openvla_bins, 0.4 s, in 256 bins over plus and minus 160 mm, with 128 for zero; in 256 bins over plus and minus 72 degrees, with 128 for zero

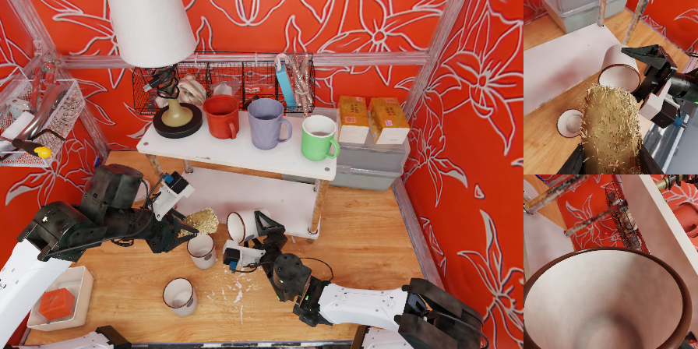R -22 127 756, -45 -68 58, 38 -73 -57, 73. L -159 112 644, 64 17 75, 62 46 -64, 42. Camera 882, -1 -64 -76

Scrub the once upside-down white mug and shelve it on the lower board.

128 127 128 128 128 128 170 128 128 128 128 128 128 85
